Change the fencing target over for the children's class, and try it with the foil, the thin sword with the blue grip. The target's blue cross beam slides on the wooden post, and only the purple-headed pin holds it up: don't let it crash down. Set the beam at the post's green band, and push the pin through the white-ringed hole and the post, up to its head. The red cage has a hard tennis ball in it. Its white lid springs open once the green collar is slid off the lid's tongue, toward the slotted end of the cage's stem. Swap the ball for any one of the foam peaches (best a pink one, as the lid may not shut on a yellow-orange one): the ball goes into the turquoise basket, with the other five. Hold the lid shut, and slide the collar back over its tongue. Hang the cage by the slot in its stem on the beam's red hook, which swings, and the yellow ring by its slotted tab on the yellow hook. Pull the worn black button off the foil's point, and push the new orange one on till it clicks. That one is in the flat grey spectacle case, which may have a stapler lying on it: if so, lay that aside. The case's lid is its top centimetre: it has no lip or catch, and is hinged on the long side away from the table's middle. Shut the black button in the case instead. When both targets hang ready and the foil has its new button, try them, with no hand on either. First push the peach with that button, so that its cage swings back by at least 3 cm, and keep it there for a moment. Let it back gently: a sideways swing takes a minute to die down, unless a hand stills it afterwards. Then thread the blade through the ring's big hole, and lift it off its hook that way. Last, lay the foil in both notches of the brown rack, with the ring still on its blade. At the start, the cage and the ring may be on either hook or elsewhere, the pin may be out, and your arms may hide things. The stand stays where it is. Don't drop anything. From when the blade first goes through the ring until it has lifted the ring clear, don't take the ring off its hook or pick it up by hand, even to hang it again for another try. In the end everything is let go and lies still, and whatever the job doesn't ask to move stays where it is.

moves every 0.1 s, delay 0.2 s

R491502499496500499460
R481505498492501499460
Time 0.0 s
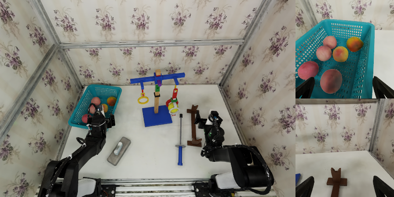C551 R588689372509501600600502491095 L433696372481540590598506518094

R460493498493498498470
R446479500496495498490
R435467503500492498495
R430464504501491499500
R431464507501491500500
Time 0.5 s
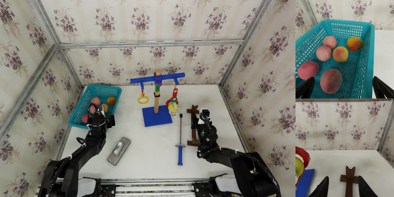C551 R572685371500505600600500500046 L433696372481540590598506518094

R434464510502490500500
R452472517502494500500
R466482521501496500500
R484493515
R492497507
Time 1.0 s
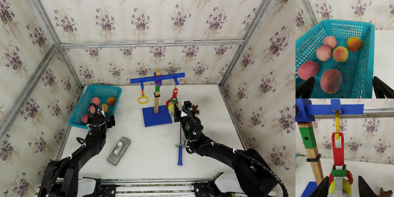C551 R545670375484499599599501516046 L433696372481540590598506518094

R496498502
R497497501
R497497501
R497497501
R497497501
R498498501
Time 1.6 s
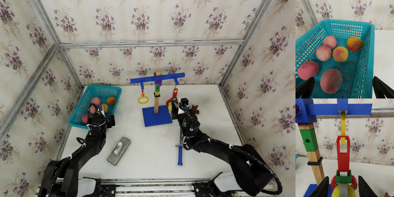C551 R542669378483500599599501517046 L433696372481540590598506518094

hold
hold
hold
hold
hold
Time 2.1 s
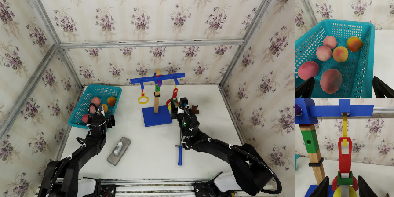C551 R542669378483500599599501517046 L433696372481540590598506518094

R498500508499499500500
R496502516498499499500
R496502523
R497504525497499499500
R500502525498500499500
R500500524
R500499516
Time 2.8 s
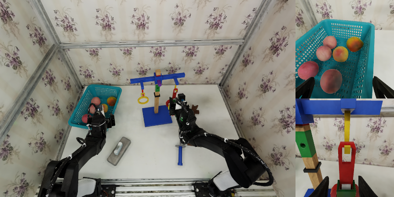C551 R540669385484502599599500516046 L433696372481540590598506518094

R500501508
R500502502
hold
hold
hold
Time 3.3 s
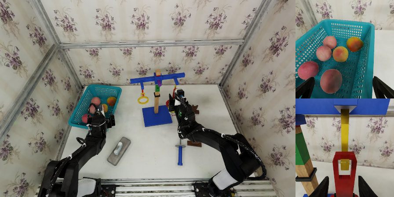C551 R540669390485502599599500515046 L433696372481540590598506518094

hold
hold
hold
R500501500500500500468
R500501500500501500468
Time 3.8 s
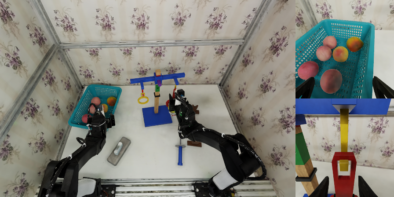C551 R540669390484502599599500516046 L433696372481540590598506518094

R501501500500501500482
R501501500500501500491
R500501500500501500491
R500501500500501500491
hold
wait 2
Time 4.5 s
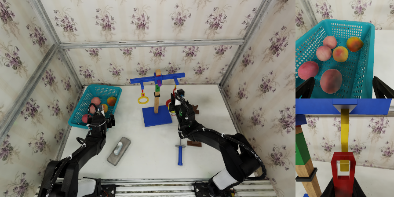C551 R540669390483502599599500517024 L433696372481540590598506518094

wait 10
R501499500
R500497501498500500490
R500492501499500500490
R499487501500500501490
R498487500
R498487499502498502490
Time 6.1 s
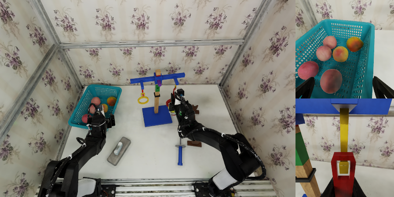C551 R540669391485503599599499515024 L433696372481540590598506518094

R499487499503498502490
R498487498503498502490
R497487498503497502490
R497487498503497502490
R497487498503498502490
R497487498503498502490
R498487498503498502490
R499487499503498502490
R498488498503498502490
R498488499503499502490
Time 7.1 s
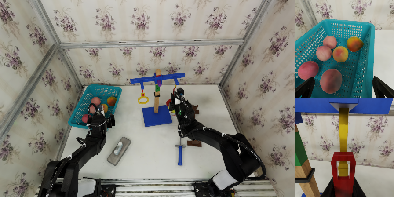C551 R540669391485505599599499515024 L433696372481540590598506518094

R499488499503499502490
R499488500503500502490
R500488500504500502490
R500489500504500502490
R501491500503501502490
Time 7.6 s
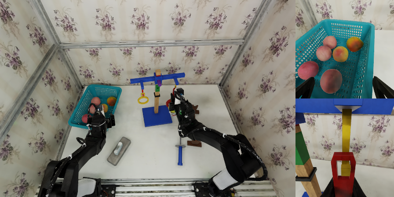C551 R540668391484505599599499516024 L433696372481540590598506518094

R501492500503501502490
R501493500503501502490
R501495500
R501497500
hold
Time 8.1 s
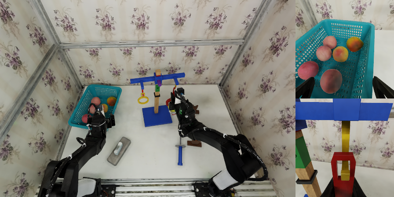C551 R540666391484503599599500516024 L433696372481540590598506518094

hold
R500502500
R501503500
R501503500
R502504499497501499490
R503505496495501499490
R504504494496501499490
R504503493496501499490
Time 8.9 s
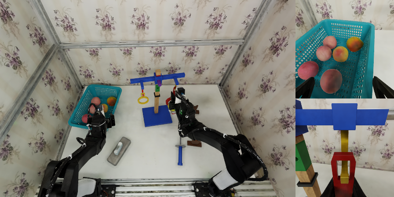C551 R540665391484501599599501516024 L433696372481540590598506518094

R503504492497501499490
R502509491496501498490
R501510489497500498490
R501510487497499498490
R500510489497499498490
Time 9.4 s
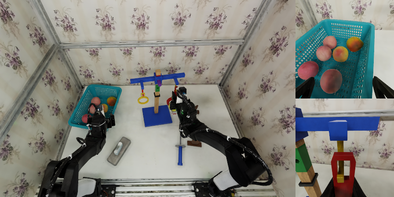C551 R541663389485502599599502515024 L433696372481540590598506518094

R500510493
R499510495
R499509496
R499510496
R499510496
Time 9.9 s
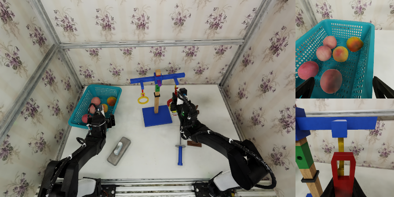C551 R541663387485502599599501515024 L433696372481540590598506518094

R499510496
R500510498
R500508500
R500506501
R500504501
R500504501
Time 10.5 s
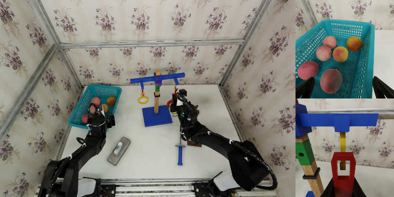C551 R541664386484504599599501516024 L433696372481540590598506518094

R500504501
R500503500
R500503501
R500502501
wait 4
R509512487493505499490
R517522473486509497490
R514524457479515502490
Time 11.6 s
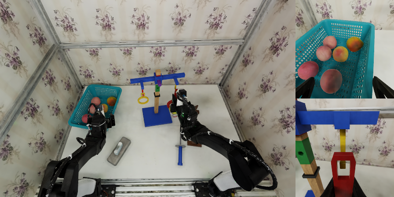C551 R541665386485505599599501515024 L433696372481540590598506518094

R508518450476520509490
R496519452472521514490
R490524457467521515490
R490530460463522514490
R491541459459522512490
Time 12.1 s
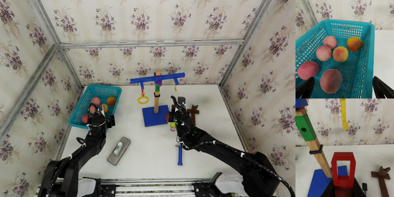C551 R539672370495530595600510502024 L433696372481540590598506518094

R493553456455522508490
R496558451452522505490
R493554451452521507490
R489547451453521508490
R484543454455521510490
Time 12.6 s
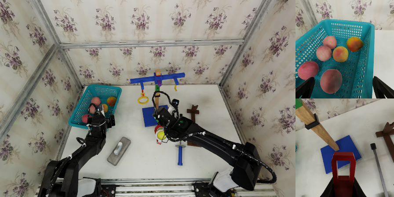C551 R528682359503569572594523475024 L433696372481540590598506518094

R480542455455520511490
R478544458456519511490
R476544460456519511490
R478548468461517510490
R480551476465516509490
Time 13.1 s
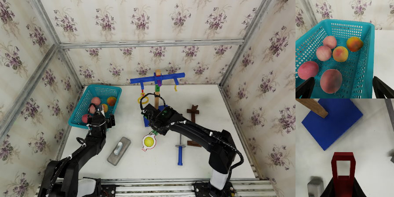C551 R515697349498594533582520446024 L433696372481540590598506518094

R491551484476511505490
R497550492486507502490
R507545488490504497490
R516544481488502493490
R517533480488502492490
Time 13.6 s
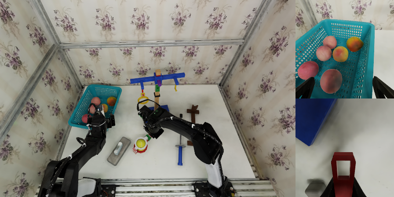C551 R507715348490599511572514432024 L433696372481540590598506518094

R515522481489502493490
R513512484490502495490
R512509484491501495490
R513509483490501495490
R515509482490501494490
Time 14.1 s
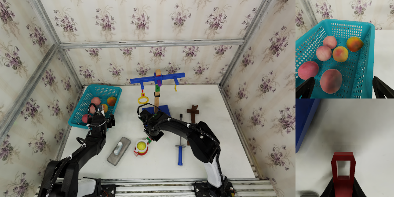C551 R508723347492599509571512431024 L433696372481540590598506518094

R515509482490501494490
R514508484491501494490
R511506488493501495490
R508502492496500497490
R504500496
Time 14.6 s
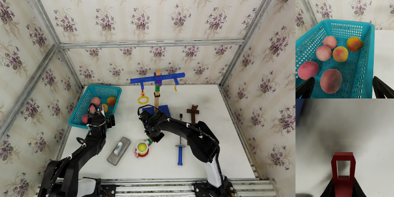C551 R510725344495600503571506430024 L433696372481540590598506518094

R502499498
R500498500
R500498501
R499498501
R499498501
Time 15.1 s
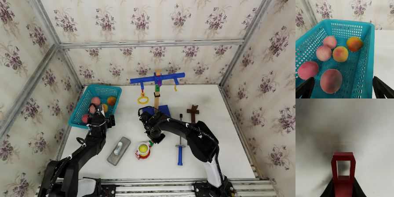C551 R512725343497600500571502430024 L433696372481540590598506518094

R499498501
R499498501
R499498501
R499498501
R499498501
R499498501
R499498501
R499498501
R499498501
R500501500498499499490
R502505500497499498490
R502508500497499498490
R500511501
R499511501
R499510501
R499509501
R498508501
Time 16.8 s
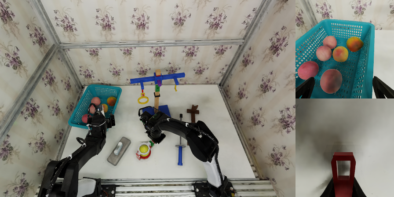C551 R512726342498600499572501430024 L433696372481540590598506518094

R498508501
R498508501
R498506502
R498502502
R499502501
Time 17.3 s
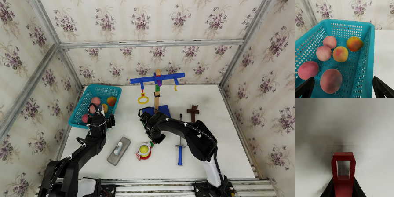C551 R512728342499600498572499430024 L433696372481540590598506518094

hold
hold
R503501498499500499531 L505493497503496500492
R505501496498500498531 L510487493507491501492
R508490495498500496520 L527477489511490501495
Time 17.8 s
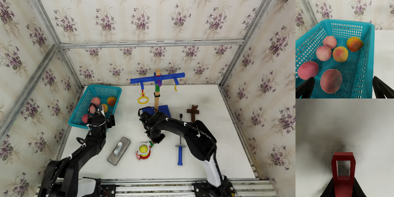C551 R512728343498600497572500430028 L433696372481540590598506518093

R511479494498500495500 L537469486515490500500
R509472499500499496500 L547461485519491499500
R508469503503499496500 L551458485520491497500
R522468506510494495500 L555455487521492496500
R537467507517489493500 L559453490521492495500
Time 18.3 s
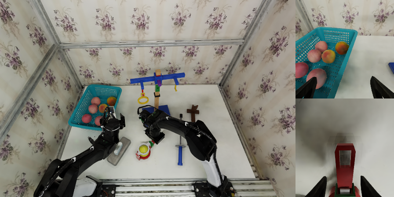C551 R511723342497600495572499431053 L452690368481529594598507518087

R560461501522484489500 L561454493520494495500
R572455500525480487500 L563455494519495495500
R578452498527478486500 L558460499516497496500
R580452497527477485500 L556465503514499497500
R580455495526476485500 L540474510510499499500
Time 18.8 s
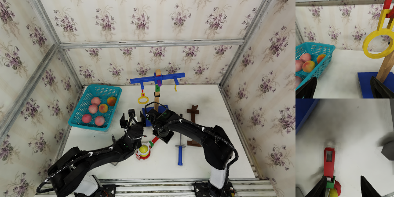C551 R523712341502600509580504440053 L479678364484511598599501516087

R578457494525475485500 L527482515506499500500
R574459494525473485500 L512490512503499501500
R571460492524471486500 L504494507
R564461492524469488500 L500498503
R559461492525468490500 L500499503
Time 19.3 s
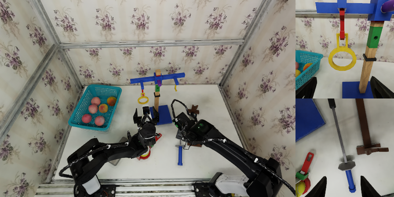C551 R555692335504591542595510470053 L498670367487500599599498513087

R551464493524469490500 L500500503
R542466494524470491500 L500500503
R540475497518482490500 L500500503
R540483499514493490500 L500500503
R522492502508495493500 L499498503
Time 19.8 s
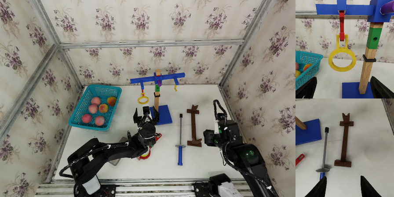C551 R582675331498573568600508495053 L498670367487499599599498513087

R506496503506494495500 L499498502
R495497505505492497500 L499498501
R496498505505495498500
R498498504505497498500
R499498504505499499500
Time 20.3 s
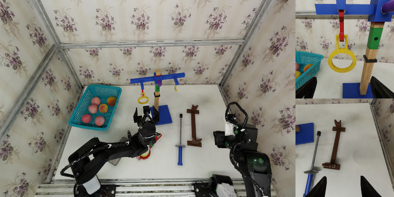C551 R590673330501569572600501497053 L498670368486499599599499514087

R500498504504499499500
R500498503
R500499502
hold
hold
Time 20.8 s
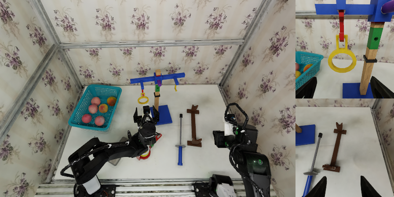C551 R590672331500566575600500500053 L498670368486499599599499514087

hold
hold
L500500508
L500500516500501501500
L499501523
L498503524499501502500
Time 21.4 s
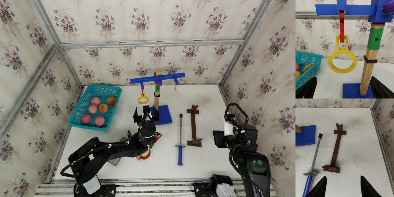C551 R590672331500566575600500500053 L497669369485499599599498515087

L498503523499501502500
L498502522499500502500
L501503515
L504505508498502502500
L506506502498503503500
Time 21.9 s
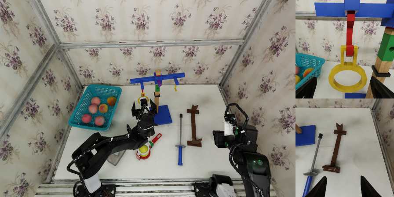C551 R590672331500566575600500500053 L493668378481498598598497519087

L506506500498503503500
L506505500498503502500
L506505500498503502500
L505505500498503502500
L504504500
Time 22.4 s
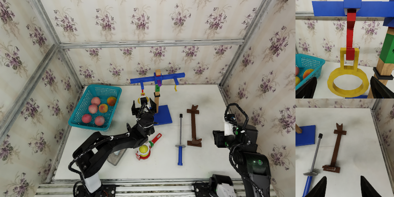C551 R590672331500566575600500500053 L493669379481498598598498519087

L503502500
L502501499
hold
hold
hold
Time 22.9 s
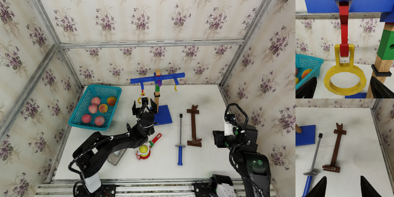C551 R590672331500566575600500500053 L494670380483499599599500517087

L499500500500500500467
L499500500500499500467
L499500500500500500482
L499500500501500500492
L499500500501500500492
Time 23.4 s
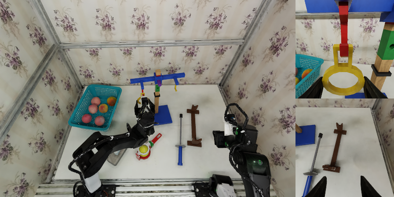C551 R590672331500566575600500500053 L494670380483499599599500517063

L500500499500500499492
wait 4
L499499500499500501490
L499497500498500502490
L499492501498500501490
L500486501499500500490
L500486500
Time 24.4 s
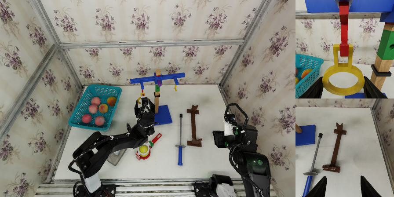C551 R590672331500566575600500500053 L495670380483500599599500517063

L499487499
L498487499
L498487499
L498486499
L498486499
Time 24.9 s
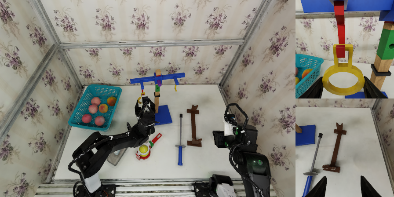C551 R590672331500566575600500500053 L495670380483501599599501517063

L498487499
L499488499502500498490
L499491500502500498490
L500495500
hold
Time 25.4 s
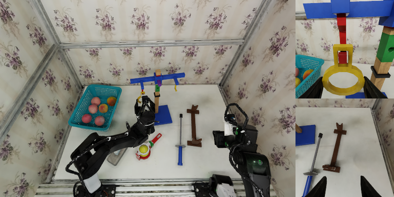C551 R590672331500566575600500500053 L495667380483501599599501517063

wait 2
L500499499501500498490
L501498498501499497490
L501498496501499497490
L501498494
L501498492
L501498489
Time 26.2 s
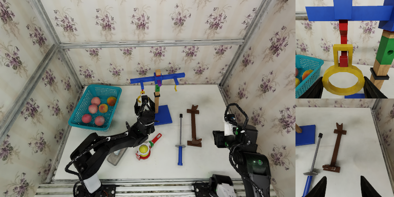C551 R590672331500566575600500500053 L495666380483501599599499517063

L502500487
L502502487500500500490
L501502489
L499502492
L498502494
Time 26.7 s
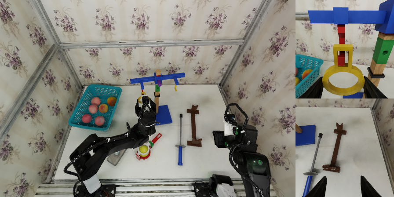C551 R590672331500566575600500500053 L496665377484500599599498516063

L498502495
L498502495
L498502495
L498502495
L498502497
L498503499
L499503500
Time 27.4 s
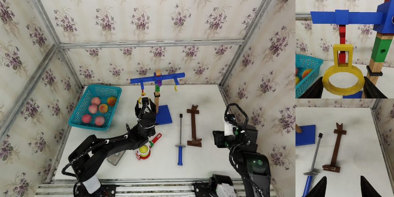C551 R590672331500566575600500500053 L496665376484500599599498516063

L499502500
L500502500
L500503501
L500503501
L500502500
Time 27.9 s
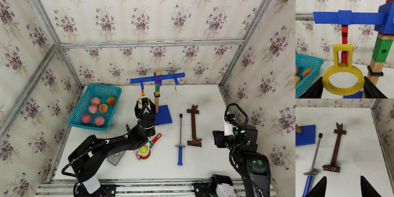C551 R590672331500566575600500500053 L495665375483500599599497516063

L500502501
L500502501
hold
hold
L501502500
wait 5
L500501498
L500501495500499500490
L500501493
L500500490
L500498489
L499496490
L499492490
L499491490502498498490
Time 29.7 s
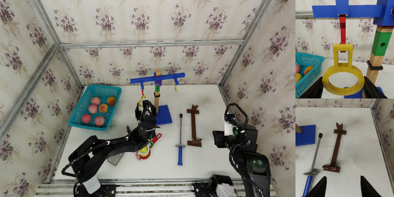C551 R590672331500566575600500500053 L496668373484501599599500516063

L499492490502498498490
L500493490
L500493490501500498490
L500493491
L499492493
